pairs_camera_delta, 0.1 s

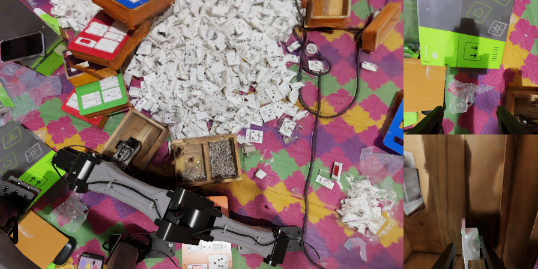R -258 122 729, -1 15 99, 86 51 -6, 34. L -440 158 545, -36 5 93, 47 -85 22, 65. Camera 769, 0 -25 -97

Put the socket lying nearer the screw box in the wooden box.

R: position x=-4 y=-16 z=-39 rotation rx=+1.9 ry=-4.2 rz=+0.7 grip=-1 | L: position x=+0 y=+0 z=+0 grip=-1
